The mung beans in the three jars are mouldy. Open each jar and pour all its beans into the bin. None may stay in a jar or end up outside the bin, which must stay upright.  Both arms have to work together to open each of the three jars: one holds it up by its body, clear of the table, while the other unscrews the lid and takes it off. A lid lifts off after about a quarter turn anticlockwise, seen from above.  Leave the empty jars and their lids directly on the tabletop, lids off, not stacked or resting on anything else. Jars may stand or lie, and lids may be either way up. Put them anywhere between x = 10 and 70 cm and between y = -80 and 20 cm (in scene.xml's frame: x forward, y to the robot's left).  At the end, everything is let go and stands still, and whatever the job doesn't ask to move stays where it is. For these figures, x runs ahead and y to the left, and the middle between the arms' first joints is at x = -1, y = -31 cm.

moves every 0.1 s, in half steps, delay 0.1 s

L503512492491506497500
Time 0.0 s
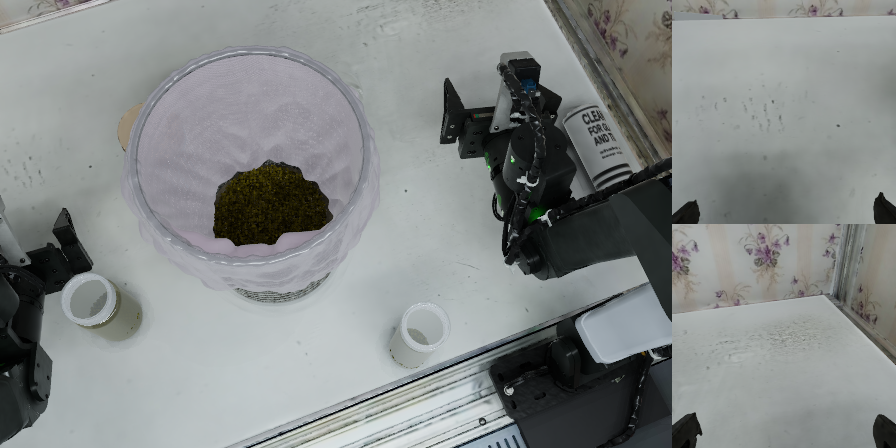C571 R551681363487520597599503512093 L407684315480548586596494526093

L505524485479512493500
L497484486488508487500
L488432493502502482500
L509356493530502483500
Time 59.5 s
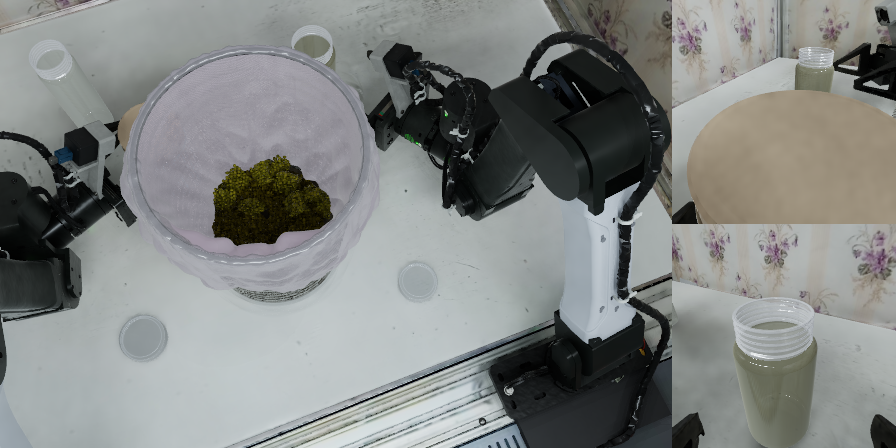C571 R507690369422512561562502579091 L444683341573508568569496427093

R498474495505496504500 L510506502
R496474494505496504500 L507508498
R496474494505496504500 L507508498
R496478494503496503500 L509508499
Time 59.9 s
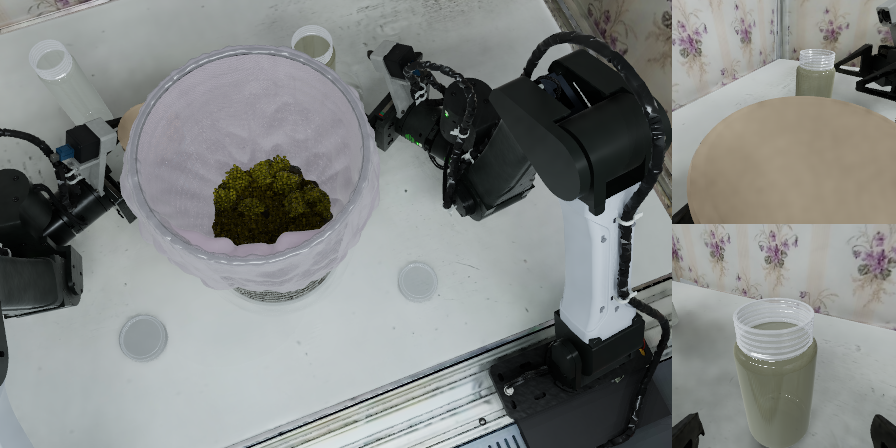C571 R507689369422511561562502579091 L444682342573508568569496427093

R498484495 L509508499
R499494496 L507508498
R499502497 L504506499
R501506498
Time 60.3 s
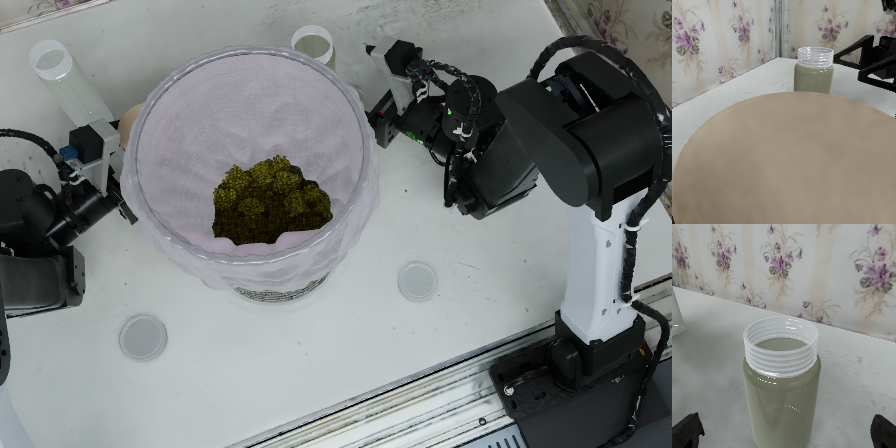C571 R506686368421509560560501580091 L445683342573509568568496427093

R500504500
R500504500
hold
R500504500
hold
R500504500
R500504500
R500504500
L500498500501500498460
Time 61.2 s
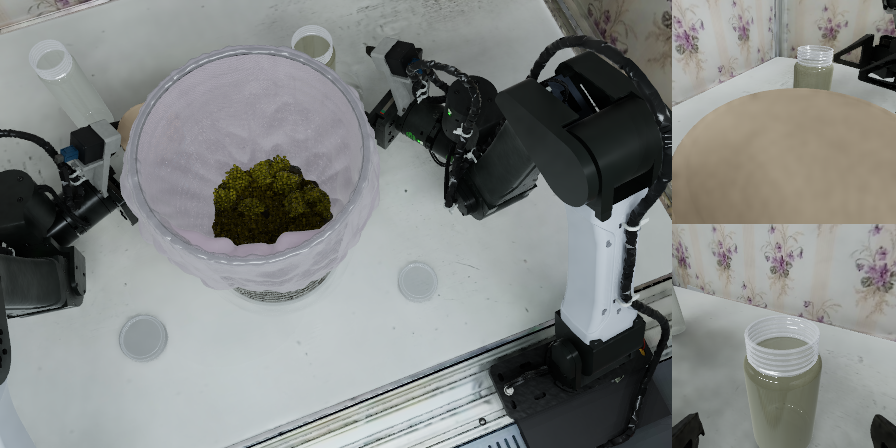C571 R506686368420509560560501580091 L445683342573509568568496427093

L500498500500500500460
L500500500500500500460
L500500500500500500460
L500500500500500500460
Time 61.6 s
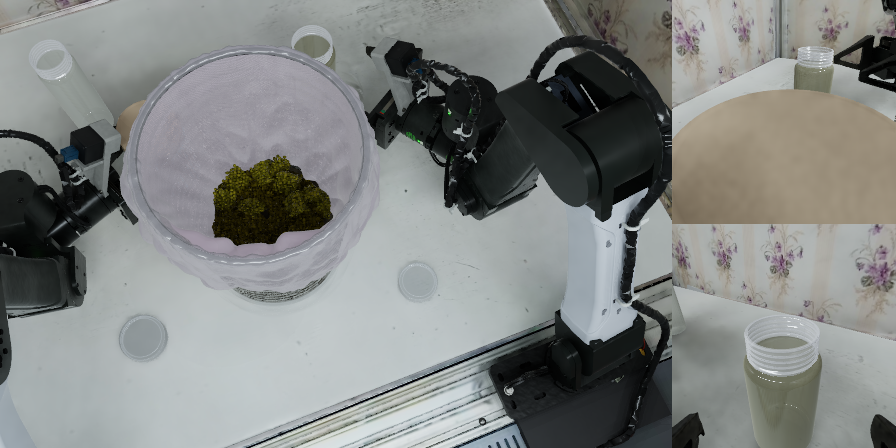C571 R506686368420509560560501580091 L445683342573508568568496427076

R510514502477506505500
R518526502452512508500
R540510500429522519500
R559488502418534528500
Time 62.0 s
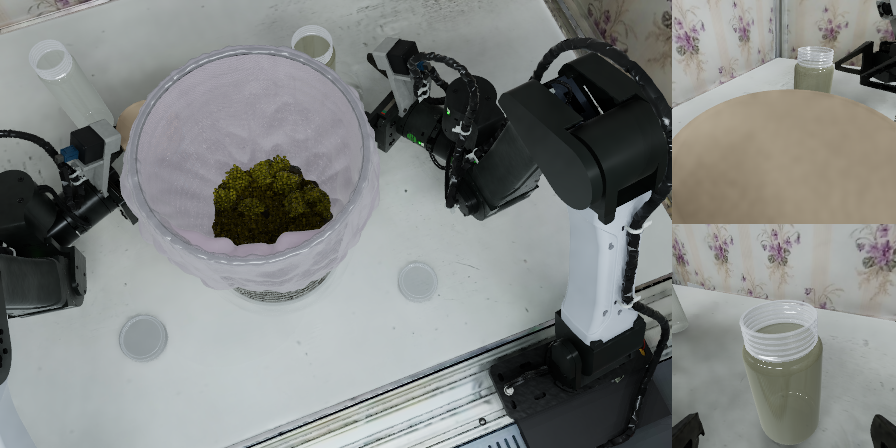C571 R507688367421516560562513578091 L445683342573508568568496427076

R580448497419546535500
R589426489423552538500
R588418474432554535500 L498506495492504499490
R584420467440556530500 L496514492481506500490
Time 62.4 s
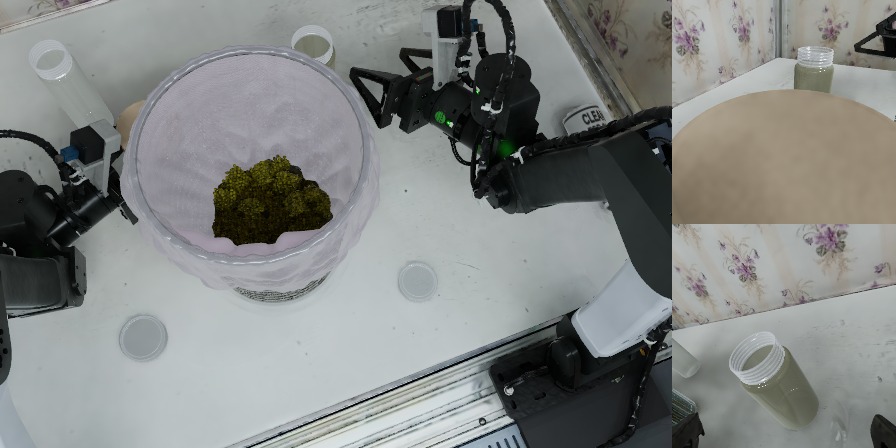C571 R517673365430522568569547555091 L445683342573508568568496427076

R571436451448552520500 L478502473473504499490
R561444443454550511500 L463492450465502498490
R541436428463544502500 L443472403459496496490
R529420419475538493500 L435454366462492495490
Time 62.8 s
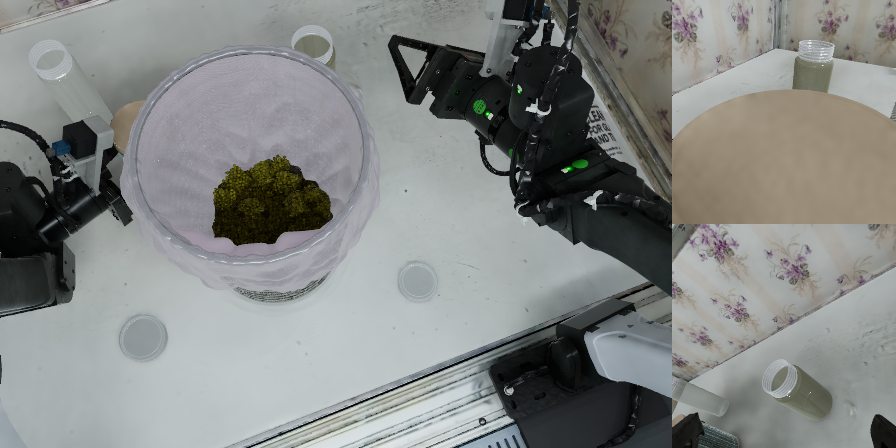C571 R526655357444526579570565529091 L442682340573515567569489428076

R507410398486526486500 L455434335470494494490
R493410385492514480500 L481416323481500493490
R475420374497500473500 L512402324496506492490
R469428374501492468500 L532398329503510492490
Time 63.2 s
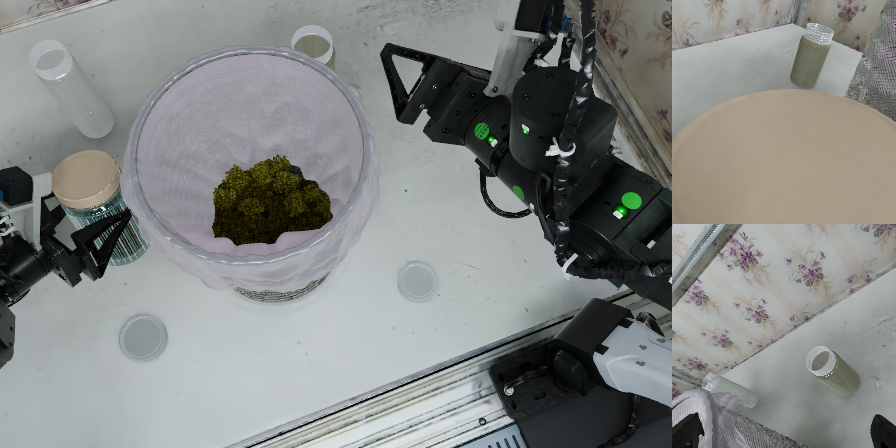C571 R521635338446528579571565525091 L431674317565526571576474441076

R466442375507486462500 L552404338511514493490
R464452376513482458500 L566408345513516492490
R461458373521476454500 L583418358519520500490
R455460371528472453500 L597424367521522506490
